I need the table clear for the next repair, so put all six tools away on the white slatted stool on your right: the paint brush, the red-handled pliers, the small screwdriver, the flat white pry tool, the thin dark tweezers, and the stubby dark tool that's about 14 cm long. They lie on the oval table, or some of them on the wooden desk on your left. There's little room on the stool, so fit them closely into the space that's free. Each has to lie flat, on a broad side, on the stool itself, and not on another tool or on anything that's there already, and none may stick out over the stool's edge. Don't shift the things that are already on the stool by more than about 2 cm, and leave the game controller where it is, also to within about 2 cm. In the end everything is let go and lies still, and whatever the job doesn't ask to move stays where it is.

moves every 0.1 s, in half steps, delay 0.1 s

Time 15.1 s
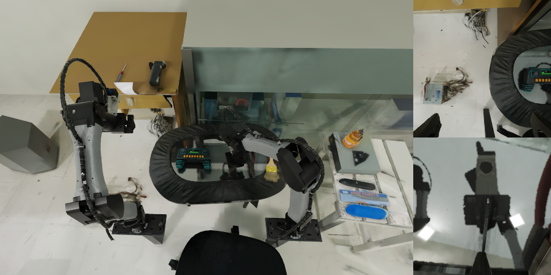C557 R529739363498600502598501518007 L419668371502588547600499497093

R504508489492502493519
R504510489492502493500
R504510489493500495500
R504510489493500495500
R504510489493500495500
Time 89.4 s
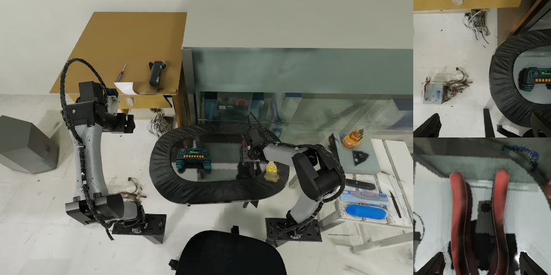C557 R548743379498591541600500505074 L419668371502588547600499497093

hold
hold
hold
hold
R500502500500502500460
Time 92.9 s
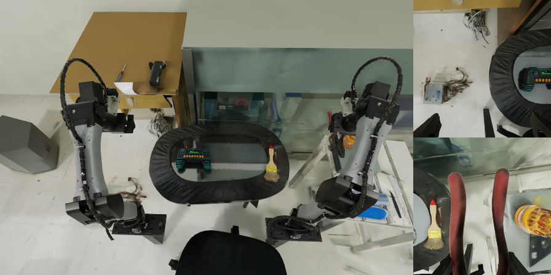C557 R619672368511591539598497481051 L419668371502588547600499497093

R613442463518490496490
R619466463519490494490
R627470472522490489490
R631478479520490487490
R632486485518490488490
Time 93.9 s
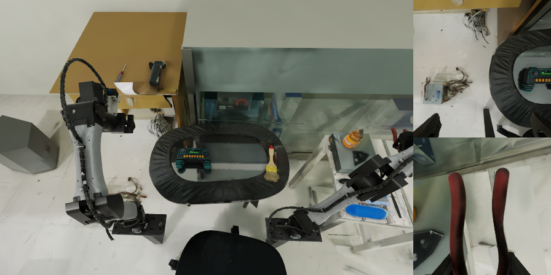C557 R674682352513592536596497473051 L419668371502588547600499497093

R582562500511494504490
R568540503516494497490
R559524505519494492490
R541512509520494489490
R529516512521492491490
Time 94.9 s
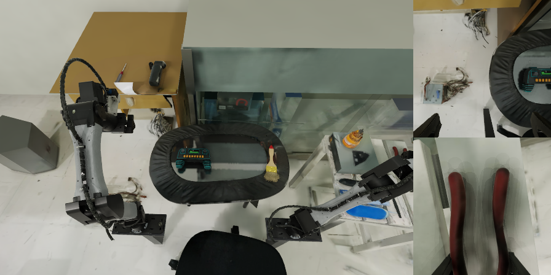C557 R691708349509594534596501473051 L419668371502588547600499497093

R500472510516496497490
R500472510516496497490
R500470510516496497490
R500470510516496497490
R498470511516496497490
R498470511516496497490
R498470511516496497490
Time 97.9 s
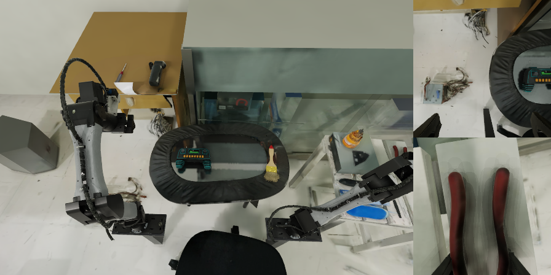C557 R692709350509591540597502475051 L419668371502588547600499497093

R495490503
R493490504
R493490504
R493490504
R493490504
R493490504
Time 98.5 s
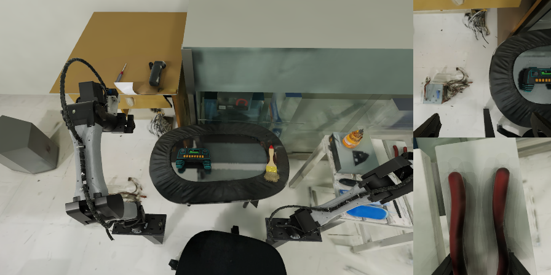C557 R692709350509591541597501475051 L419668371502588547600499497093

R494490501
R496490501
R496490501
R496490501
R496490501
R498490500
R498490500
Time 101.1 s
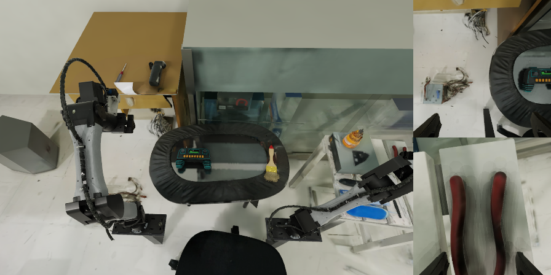C557 R692708350510591541597500475067 L419668371502588547600499497093

R498504500
R500484502
R505460503
R503452503
R492478502494500511500
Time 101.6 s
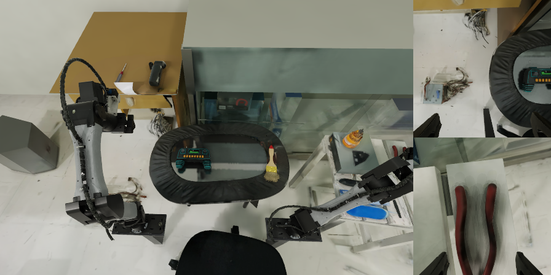C557 R694697351516589543597495475067 L419668371502588547600499497093

R447500491491500523500
R415500486491500525500
R369494482491498523500
R345468483494498510500
R334466483498496500500
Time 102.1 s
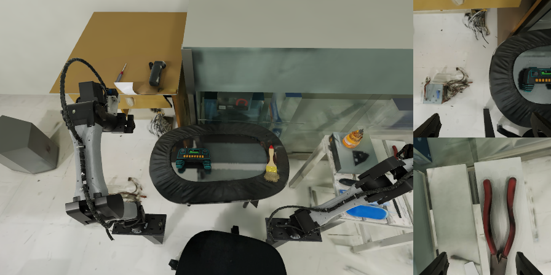C557 R680691348508591541597502476067 L419668371502588547600499497093

R345480485
R355506485498500498500
R360522488497500503500
R361528494495502503500
R360526496494502501500
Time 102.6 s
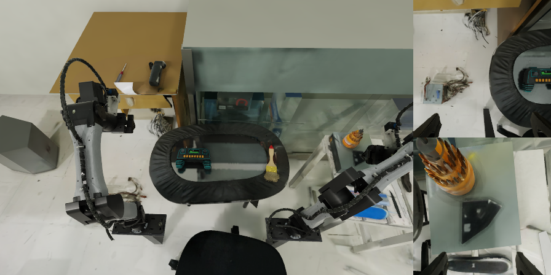C557 R642684345508589544598500482067 L419668371502588547600499497093

R357532503492504502500
R360540506492506502500
R370564514491510504500
R383584520491514504500
R400606530490518502500
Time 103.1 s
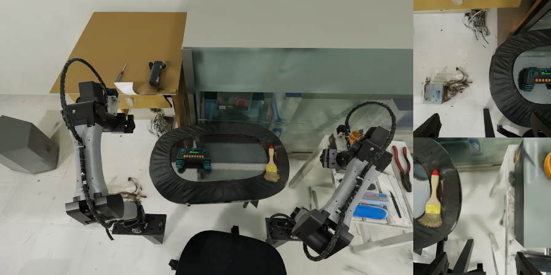C557 R606690346503589545600501492067 L419668371502588547600499497093

R414614539493522497500
R426614553497526495500
R433606566501528494500
R443594574507530492500
R448584579508528492500
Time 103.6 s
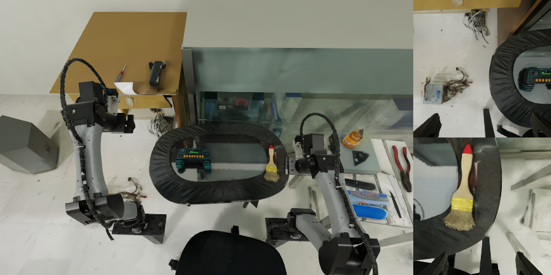C557 R581713349498592538600503497067 L419668371502588547600499497093

R460576577510528492500
R467568571513524493500
R482562559513522493500
R494558546510518492500
R504546536508514492500
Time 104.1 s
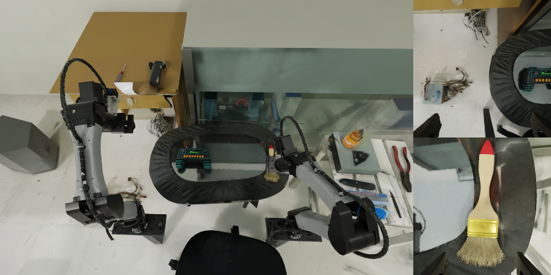C557 R570728358501592538600503491067 L419668371502588547600499497093

R506538527508512492500
R509526521506510490500
R511518514504508491500
R513514512502506489500
R514516507500506490500
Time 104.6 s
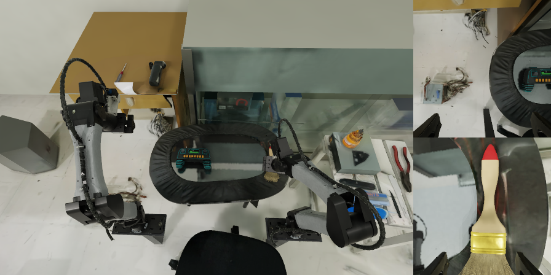C557 R569732361501591542599504488067 L419668371502588547600499497093

R515516505498506490500
R515518505497506488500
R515518503497506488500
R515518503497506488500
R515516503497506488500
R515518503497506488500
R515516503498506490500
R515518503498506490500
R515518503498506490500
R515518503498506490500
R515516503498506490500
R515516503497506488500
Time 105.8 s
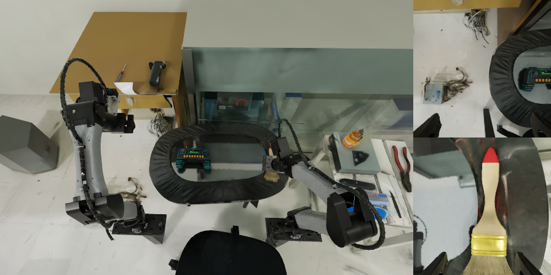C557 R569732362501591543599504488067 L419668371502588547600499497093

R515514501498506490500
R513512501498506492500
R511512502498504492500
R511512502498504492500
R511512502498504492500
R510512500496504493500
R510512500496504493500
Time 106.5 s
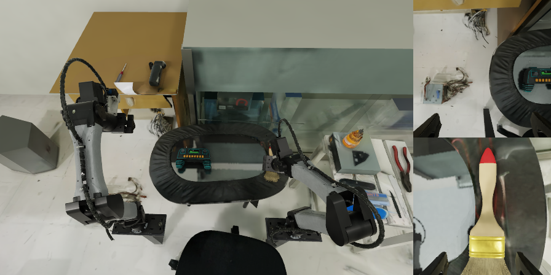C557 R570733362503591542599503487067 L419668371502588547600499497093

R508510500499504494500
R506506501499504494500
R506506501
R506510499
R505516497
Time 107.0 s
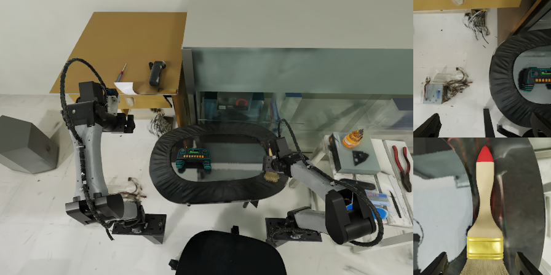C557 R570733362504591542599502486067 L419668371502588547600499497093

R505526495
R503532495
R503532497
R503530503
R503524505
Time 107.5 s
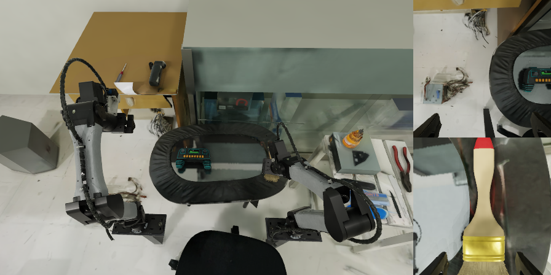C557 R570738360505591540599501486067 L419668371502588547600499497093

R504522507
R503518505
R503516505
R503512505
R505510503
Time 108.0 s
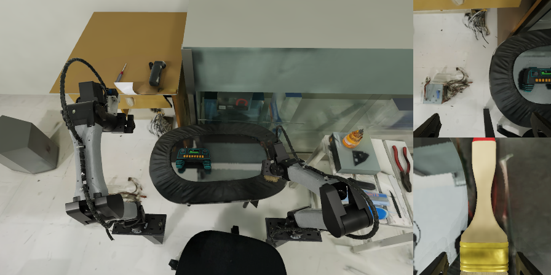C557 R570741361505591541599501486067 L419668371502588547600499497093

R505508503
R504508501
R506508499
R506506499
R506506499499502496460
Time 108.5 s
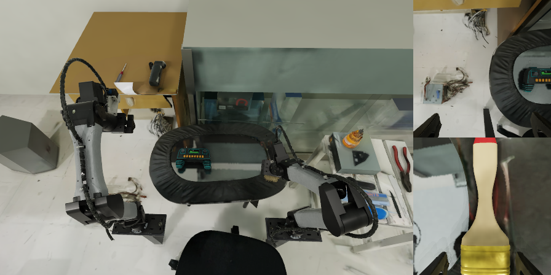C557 R570741361504591542599502486067 L419668371502588547600499497093

R506506499499502496460
R506506499499502496460
R506506499499502496460
R506506499499502496460
R506506499499502496460
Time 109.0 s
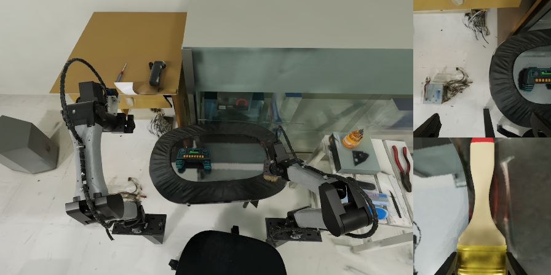C557 R570742361505591542599502486047 L419668371502588547600499497093

R506506499
R506506499
R506506499
R505506497
R505508495
R505506495
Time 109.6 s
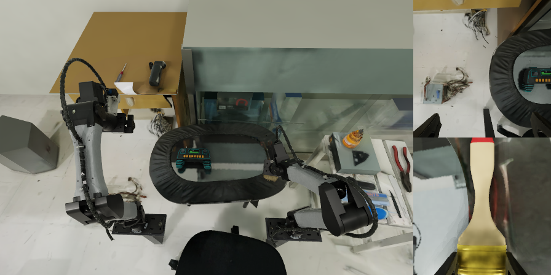C557 R570741362505590543599502485047 L419668371502588547600499497093

R505508495
R505508495
R505508493
R505506493
R505508493
R505490493
R505472493
R505454493
R502438498
R511406495
R525386484
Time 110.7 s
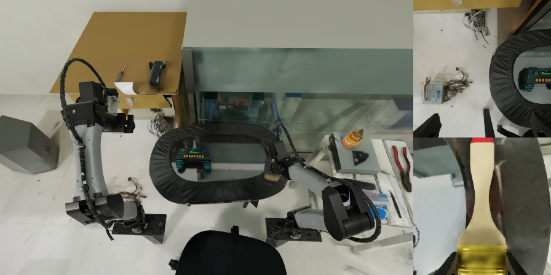C557 R571737361507591541599500485047 L419668371502588547600499497093

R558378456
R585382432496500499490
R601396408490498500490
R596402399486492501490
R588404399486488503490
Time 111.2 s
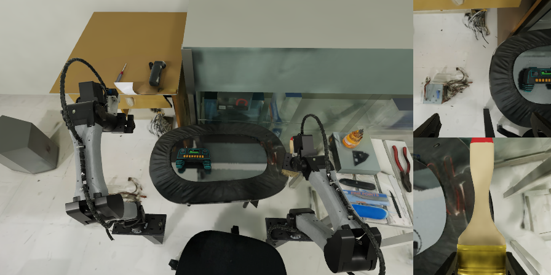C557 R587714354512588546597500476047 L419668371502588547600499497093

R578402401487482505490
R571402404491476506490
R566402410493472508490
R567418414498468509490
R571434421500466510490
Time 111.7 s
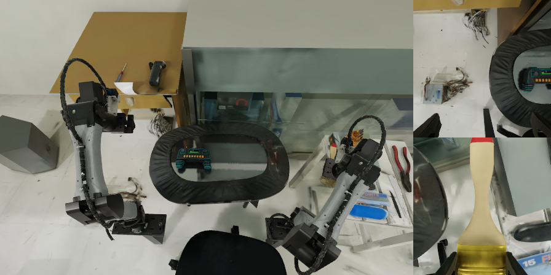C557 R614693335519590539594496465047 L419668371502588547600499497093

R579456429504466509490
R587464440510466506490
R600472451513470501490
R612472459514474497490
R622482469514480497490
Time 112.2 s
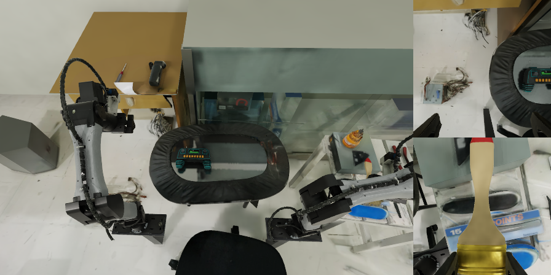C557 R639689317511593535595500468047 L419668371502588547600499497093

R629490473514484497490
R628500484514490497490
R627506490514492497490
R617506501516496497490
R612506506516498497490
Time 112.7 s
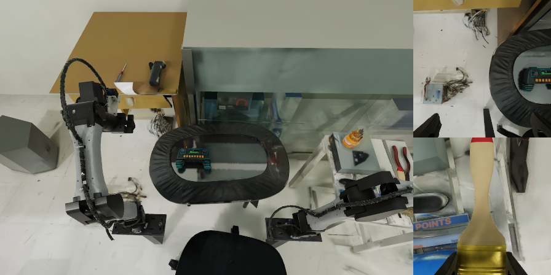C557 R669693310509593535596501472047 L419668371502588547600499497093

R592506510514498497490
R579506513514498497490
R554510515514498499490
R536516517515498501490
R518512517513498501490
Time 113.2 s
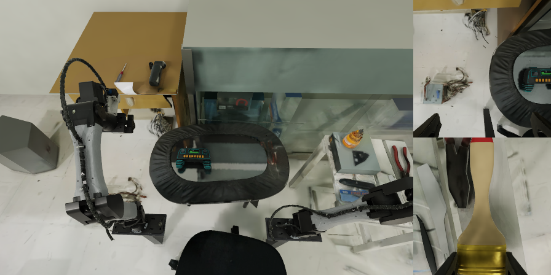C557 R688700309511593535596499472047 L419668371502588547600499497093

R512506516515498501490
R505496515514498499490
R501492514515498501490
R497492515513498501490
R495492515513498503490
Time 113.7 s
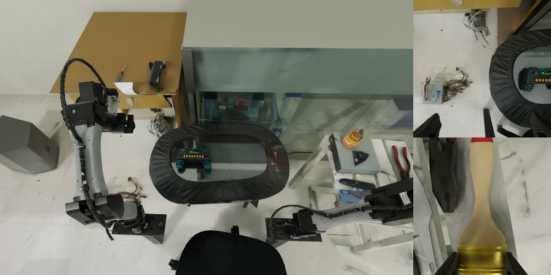C557 R691702309512593535596498472047 L419668371502588547600499497093

R493490516513498503490
R493492514513498503490
R493492514513498503490
R493492514513498503490
R493492514513498503490
R493492514513498503490
R493492514511498504490
R492492512511498504490
R492492512511498504490
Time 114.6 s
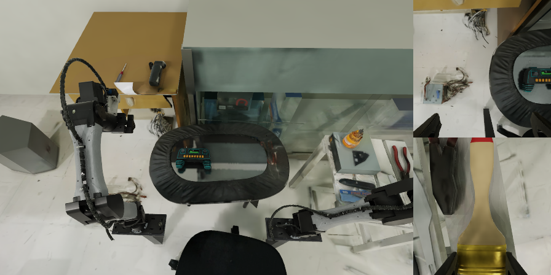C557 R691702309512592537596498472047 L419668371502588547600499497093

R492492512511498504490
R492492512509498504490
R492492510509498504490
R492492510509498504490
R492492510509498504490
R492490510509498504490
R492490510509498504490
R492490510509498504490
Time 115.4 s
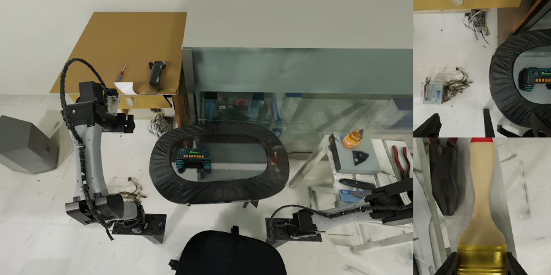C557 R691703310512592537596499473047 L419668371502588547600499497093

R492488510509498502490
R492488510509498502490
R494490510509498502490
R494490510508498500490
R495490507506498501490
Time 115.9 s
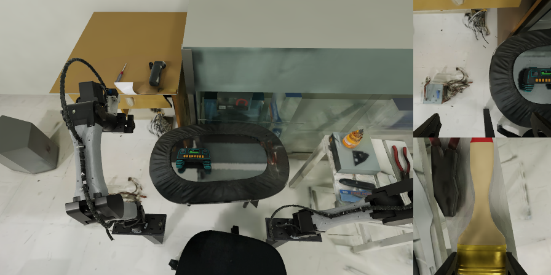C557 R691702310511592538596499473047 L419668371502588547600499497093

R495490507506498501490
R493490508506498501490
R493496508506498501490
R493502508506498501490
R491510506507498503490
R493516506506498501490
R495512507
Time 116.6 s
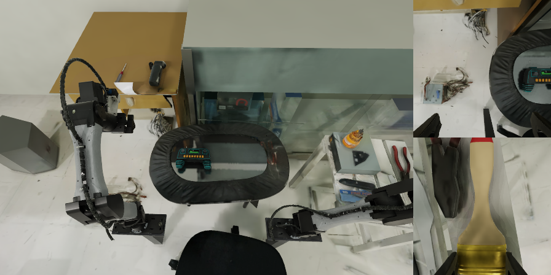C557 R690704310510592539596501473047 L419668371502588547600499497093

R497508507505498497490
R499498506505498495490
R498496502
R494494499
R491494498
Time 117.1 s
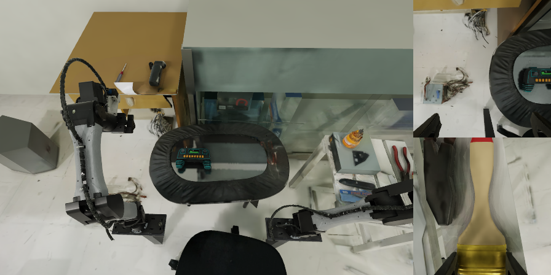C557 R691708311510591541596502473047 L419668371502588547600499497093

R491494498
R491494498
R491494498
R491494498
R491494498
R491494498
R491494498
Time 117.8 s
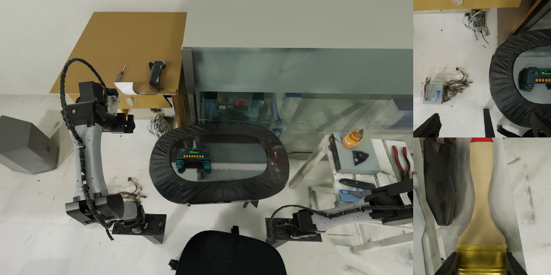C557 R691708311510591541596501473047 L419668371502588547600499497093

R493494497
R496496499
R498494498
R498494498
R498494498
R498494498
R498494498
R498494498
R498494498
R498494498
R500494498
R500496498
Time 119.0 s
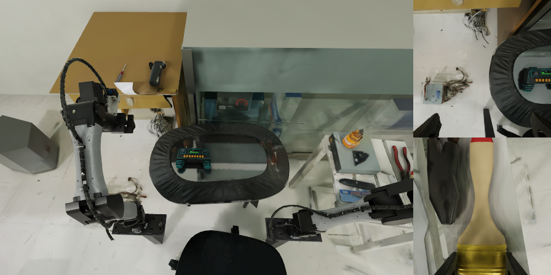C557 R690708311510591541596501474047 L419668371502588547600499497093

R500496500
R500496500
R502496500
R502496500
R502496500
R502496500
R502496500502502498518 L493490508502502500460
R502496500502502500518 L489480517506504501460
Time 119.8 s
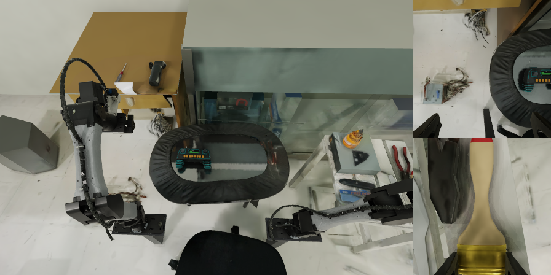C557 R690708311510591541597501474047 L419668371502588547600499497084

R504474499500502500516 L472456541515508501464
R506454501 L462436558520512500484
R506442501 L451430583526516498491
R497454503 L451434595528520498500
R457474520501502512500 L457452600526524496500
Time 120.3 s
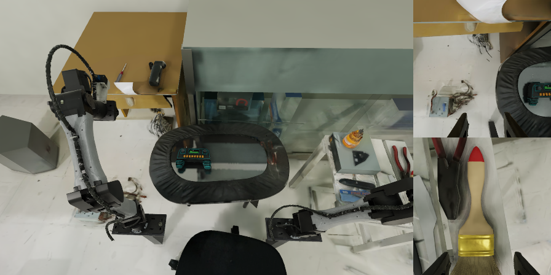C557 R691697311516590541596495474064 L411658382503582557600500495038

R428478534499502515500 L463464600526524496500
R387480554499502513500 L471474592526522496500
R367468573497502505500 L475478583526520498500
R358468579496502499500 L479478572524516499500
R369474576495506497500 L481478564522514499500
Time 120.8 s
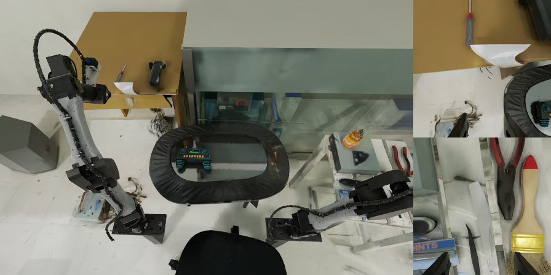C557 R670693319507592539597503476064 L403654399511574566599499486038

R379486572496508499500 L487480550518512500500
R383492571494510501500 L490484537514510499500
R381494571494512501500 L493486524510506500500
R379492572494514501500 L496488517508504500500
R382492567494516501500 L496492511506504501500
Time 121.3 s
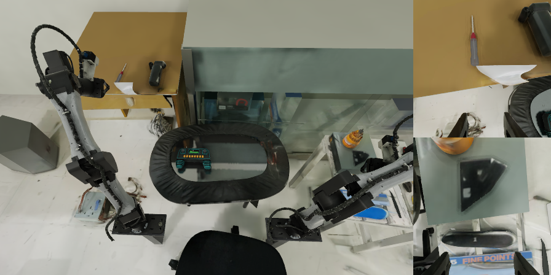C557 R639688335507593536598500480064 L401652406514570570598499481038

R388492566495518503500 L496492511506504501500
R402496558495520503500 L496494511506504501500
R412500554493522506500 L496494511506502501500
R426502545495524503500 L496494511506502501500
R435500541495524503500 L496494509
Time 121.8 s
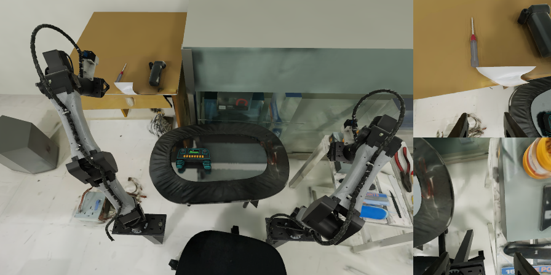C557 R613685348506594534598500483064 L401652406514569571598500481038

R452500533496522501500 L497496507
R462498531498520500500 L497498507
R477496526500518500500 L497498507
R487496523500516500500 L497498507
R498496519502514498500 L497498507
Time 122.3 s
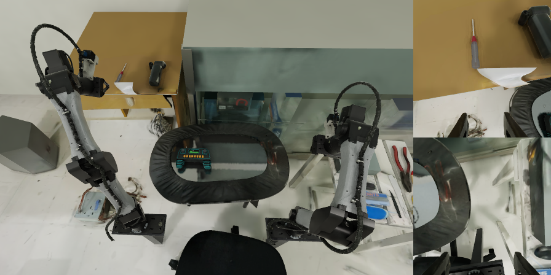C557 R601685352506595531598501478064 L401652406514569571598500481038

R504494518502510498500 L497498507
R508494517502508498500 L497498505
R508494517502506498500 L497498507
R508494517502506498500 L497498505
R508494517 L497498505
